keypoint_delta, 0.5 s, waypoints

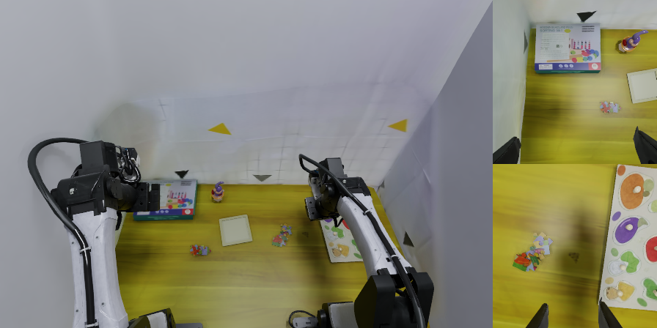R 231 733 387, -2 96 27, 99 -2 16, 38. L -266 579 342, -3 87 48, 100 0 5, 92. Camera 903, 1 78 62, 100 -2 0

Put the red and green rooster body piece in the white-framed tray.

R449626554511507426501510434
